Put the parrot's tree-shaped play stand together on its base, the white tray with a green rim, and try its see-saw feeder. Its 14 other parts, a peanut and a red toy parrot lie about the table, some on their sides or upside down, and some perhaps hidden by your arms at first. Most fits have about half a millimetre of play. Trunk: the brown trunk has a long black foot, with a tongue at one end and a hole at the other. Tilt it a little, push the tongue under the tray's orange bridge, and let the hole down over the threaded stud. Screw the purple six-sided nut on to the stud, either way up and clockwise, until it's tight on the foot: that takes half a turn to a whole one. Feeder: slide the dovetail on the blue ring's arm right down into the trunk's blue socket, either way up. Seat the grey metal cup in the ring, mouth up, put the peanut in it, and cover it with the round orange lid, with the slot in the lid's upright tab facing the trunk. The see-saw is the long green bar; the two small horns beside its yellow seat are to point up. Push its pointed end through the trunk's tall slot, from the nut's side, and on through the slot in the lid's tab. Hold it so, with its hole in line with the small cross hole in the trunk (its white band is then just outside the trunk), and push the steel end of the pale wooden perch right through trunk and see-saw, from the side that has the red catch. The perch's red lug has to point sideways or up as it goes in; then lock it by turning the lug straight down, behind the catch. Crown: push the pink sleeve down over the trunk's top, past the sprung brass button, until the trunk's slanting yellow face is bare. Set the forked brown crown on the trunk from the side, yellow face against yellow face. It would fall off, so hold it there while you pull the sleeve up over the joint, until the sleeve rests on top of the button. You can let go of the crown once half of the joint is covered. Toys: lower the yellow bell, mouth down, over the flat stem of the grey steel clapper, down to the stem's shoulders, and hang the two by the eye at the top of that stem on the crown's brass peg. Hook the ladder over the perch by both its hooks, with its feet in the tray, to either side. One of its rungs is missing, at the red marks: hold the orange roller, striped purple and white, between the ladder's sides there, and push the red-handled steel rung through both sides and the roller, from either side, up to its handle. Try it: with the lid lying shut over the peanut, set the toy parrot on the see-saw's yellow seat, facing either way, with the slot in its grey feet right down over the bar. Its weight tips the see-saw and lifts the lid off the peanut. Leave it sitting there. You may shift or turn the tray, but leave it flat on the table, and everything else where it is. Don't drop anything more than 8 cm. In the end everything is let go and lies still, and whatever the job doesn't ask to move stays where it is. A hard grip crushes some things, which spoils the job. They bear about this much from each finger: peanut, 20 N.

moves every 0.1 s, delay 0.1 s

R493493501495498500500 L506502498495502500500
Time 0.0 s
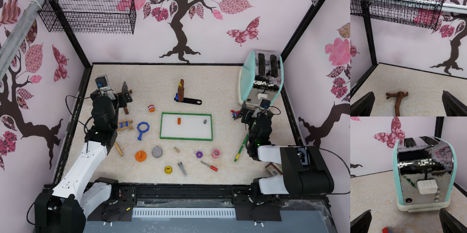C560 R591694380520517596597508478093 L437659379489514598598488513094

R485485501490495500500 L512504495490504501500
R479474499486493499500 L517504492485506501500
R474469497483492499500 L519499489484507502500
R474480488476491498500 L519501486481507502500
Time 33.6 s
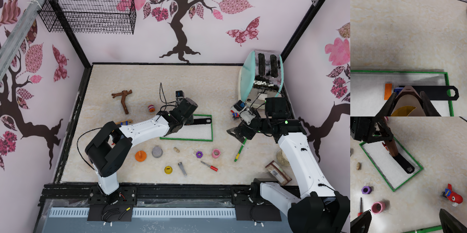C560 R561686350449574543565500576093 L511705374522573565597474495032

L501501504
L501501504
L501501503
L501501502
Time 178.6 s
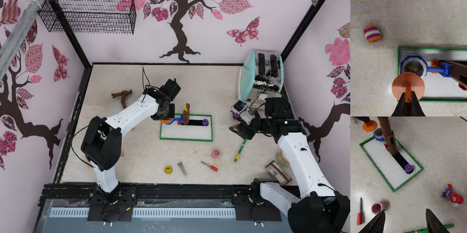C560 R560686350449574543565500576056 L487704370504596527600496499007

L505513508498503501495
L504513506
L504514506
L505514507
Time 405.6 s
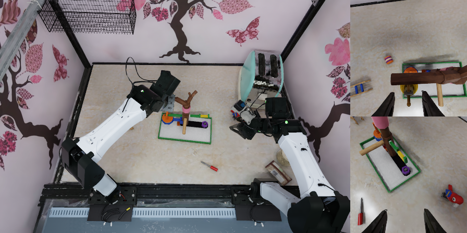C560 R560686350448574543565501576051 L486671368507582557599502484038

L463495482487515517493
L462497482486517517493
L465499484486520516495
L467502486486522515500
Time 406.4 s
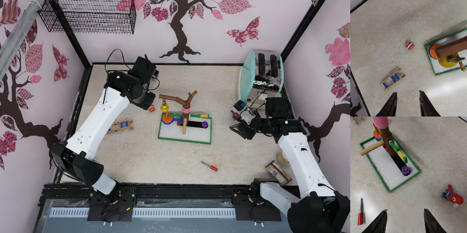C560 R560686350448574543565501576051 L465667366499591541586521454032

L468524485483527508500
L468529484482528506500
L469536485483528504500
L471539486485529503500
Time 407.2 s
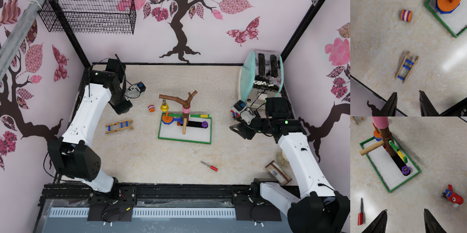C560 R560686350448574543565501576051 L444681365502598520557516419032

L481535496494519497500
L483536495494520496500
L481540492493520496500
L489530492494515496500
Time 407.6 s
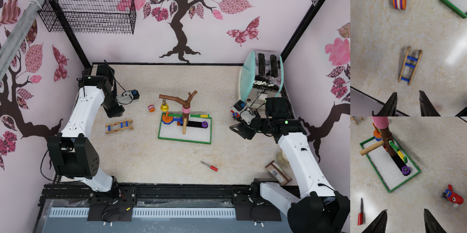C560 R560686350448574543565501576051 L436691365505599515544512411032

L492530489494515495500
L492532487493515493500
L490537483491515492500
L491533484491513493500
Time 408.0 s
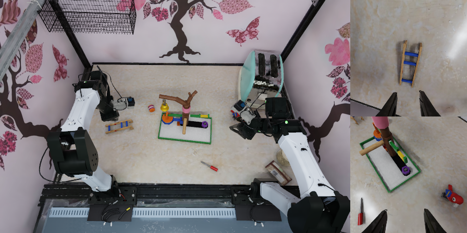C560 R560686350448574543565501576051 L430700364509599511532507406032

L499528487494511494500
L504524489496509494500
L505524489496506494500
L504522490496504495500
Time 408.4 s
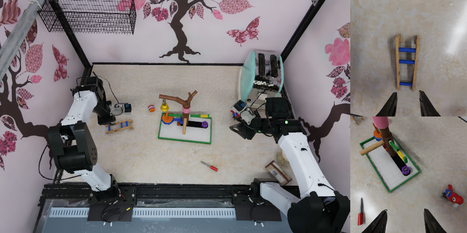C560 R560686350448574543565501576051 L426708363511599507523504403032

L505519490496503495500
L506516490496503495500
L506515489496502495500
L505516488495502495500
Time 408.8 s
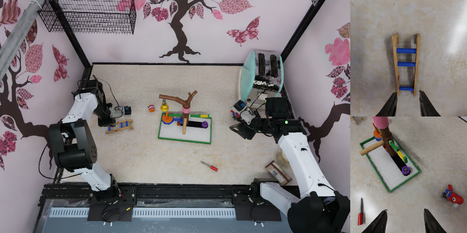C560 R560686350448574543565501576051 L425712364512599507520505402032

L506516488495502495500
L506515488494501495500
L507511488494501495500
L507508487494500495500
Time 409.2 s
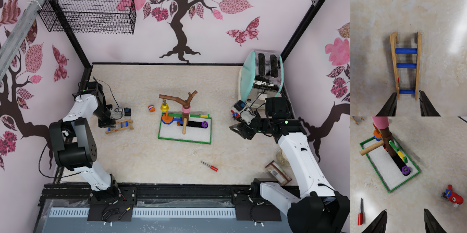C560 R560686350448574543565501576051 L425715364513599507519505402032

L507507486495500495500
L508506486495500495500
L508506486494500495500
L508504487494500495500
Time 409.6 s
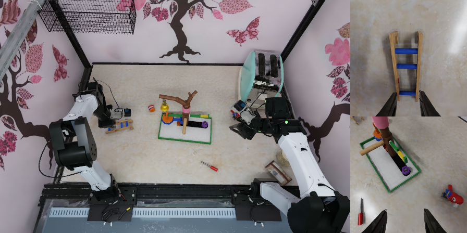C560 R560686350448574543565501576051 L425716364513599507518505402032

L507504487495500496500
L505504488495500497500
L503503491496500498500
L501500496
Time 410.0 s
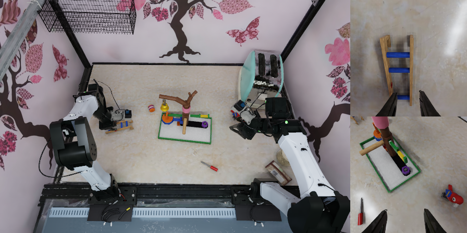C560 R560686350448574543565501576051 L426717361517599504518501402032

hold
hold
hold
L499499502
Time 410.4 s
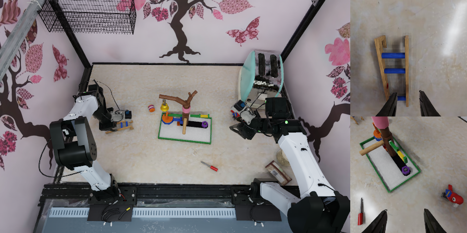C560 R560686350448574543565501576051 L427717360517598502518499402032

L499499502
L499499502
L499499502
L499499502
L499499502
L499499502
L499499502
L500499502
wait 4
L501505500
L501510501
L502516501
L503519500
L504519498
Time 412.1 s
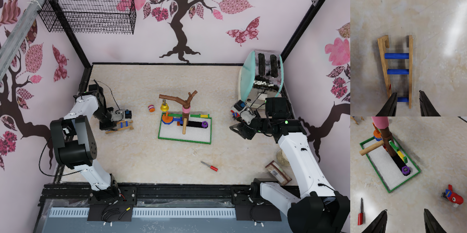C560 R560686350448574543565501576051 L426718361517598503518499402032

L504517498
L504514499
L504514499
L503511498
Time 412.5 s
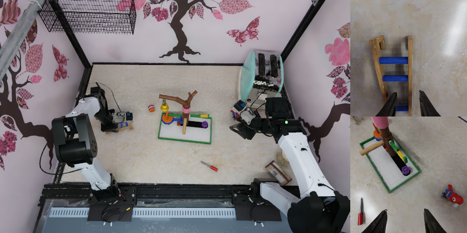C560 R560686350448574543565501576051 L427722361517598503518499402032

L504512497
L504512497
L504511497
L504509497
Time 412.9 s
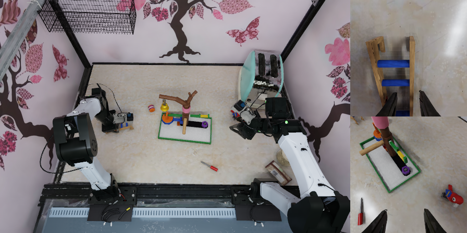C560 R560686350448574543565501576051 L427724362517598503518500402032

L503506497
L503505496
L503505495
L503505495
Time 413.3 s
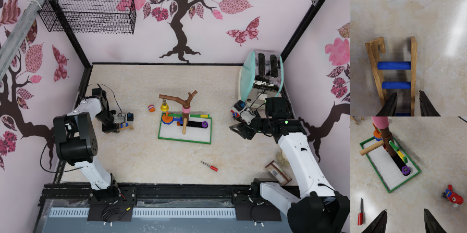C560 R560686350448574543565501576051 L427725362517598503518500402032

L503504496
L502502498
hold
hold
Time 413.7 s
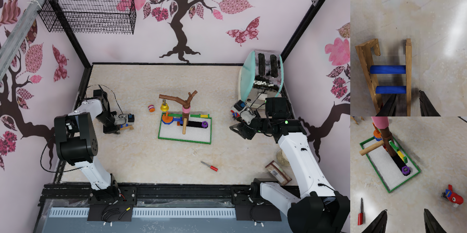C560 R560686350448574543565501576051 L428726361517598502519499402032

hold
hold
L500500500500500500469
L500500500500500500469
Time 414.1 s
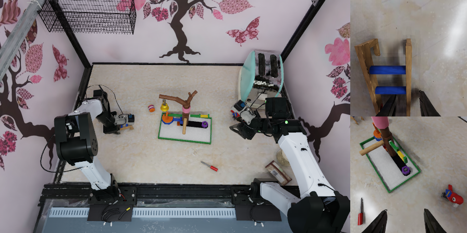C560 R560686350448574543565501576051 L428726361517598502519499402025

L500500500500500500482
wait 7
L500497500
L499494500
L501488500
L503482500
L516476499502502496497
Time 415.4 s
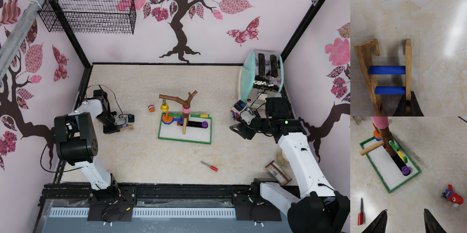C560 R560686350448574543565501576051 L428726360517598502519498402005

L529472500505503494497
L540473499506503490497
L547477497506503488497
L548483493504503486497
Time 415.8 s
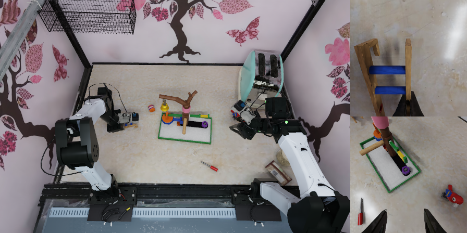C560 R560686350448574543565501576051 L437720360522598505515502401005

L535488495503501489497
L535487499504501488497
L538486500505502488497
L546484499505503486497
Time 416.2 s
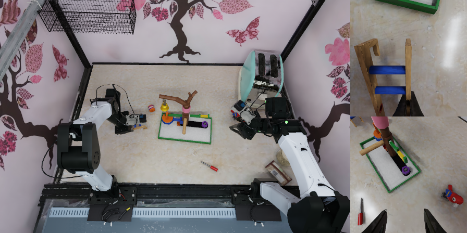C560 R560686350448574543565501576051 L448719357531595504511501401005

L536485500505502489497
L536484501504502488497
L538484501504503488497
L542484499503503487497
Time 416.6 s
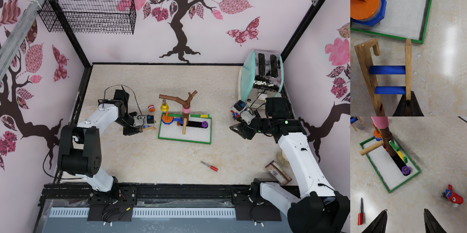C560 R560686350448574543565501576051 L460716355540592504507501400005

L547483498503505486497
L547483498502504486497
L540484500502503488497
L541484501502504488497
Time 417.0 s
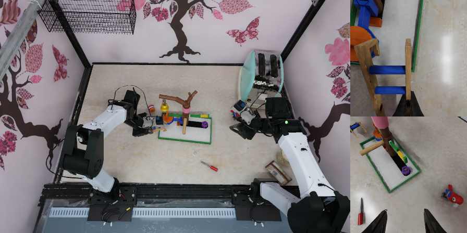C560 R560686350448574543565501576051 L473714353549587500501500400005

L543483501502504487497
L544483502501505487497
L543483504500505486497
L539484506500504487497
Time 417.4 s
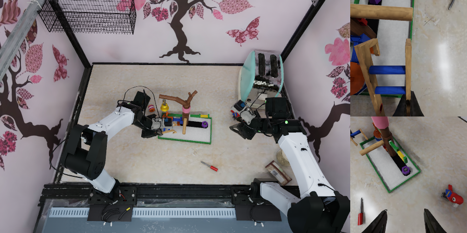C560 R560686350448574543565501576051 L485712350556583496495499400005

L535484507501504488497
L526486506501503490497
L523488507501502491497
L520491507501502492497
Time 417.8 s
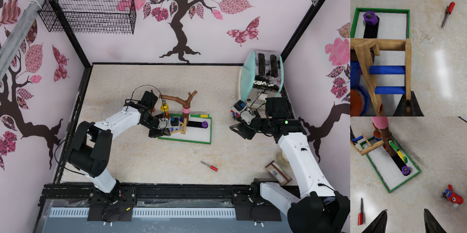C560 R560686350448574543565501576051 L493711349562578492491497400005

L520492507502502493497
L518495507502502494497
L518498507503503494497
L519500507503503494497
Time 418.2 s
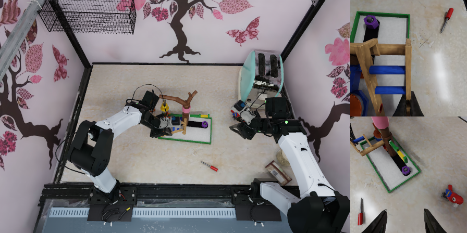C560 R560686350448574543565501576051 L494711349563577491492495400005

L520503507504503495497
L520505507504503495497
L519504507505503495497
L518503508505503495497
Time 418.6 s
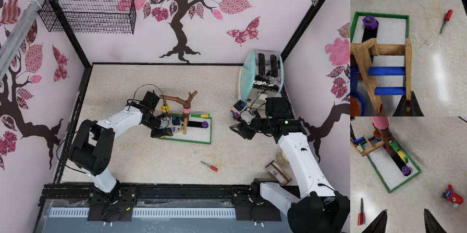C560 R560686350448574543565501576051 L495711349564576490492494401005

L517503508505503495497
L517502508505503496497
L516501508505503496497
L516501508506503496497
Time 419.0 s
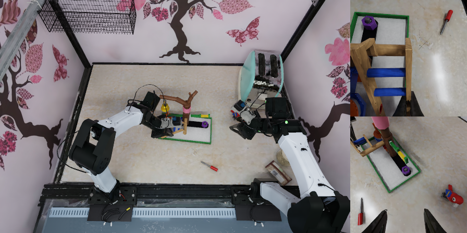C560 R560686350448574543565501576051 L496712349564576489491493401005

L516500508506503496497
L516500508506503496497
L507500505504502499497
L498499502502501502497
L498498503504501503497
L498497505505502504497
L498496507506502504497
L497495508507502505497
L500493507507502504497
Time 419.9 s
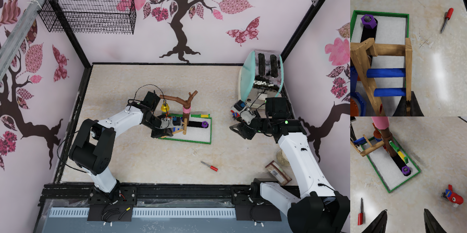C560 R560686350448574543565501576051 L495712349563577490491494401005

L503492506506501503497
L505491506505501502497
L507490505505501502497
L508489505504501501497
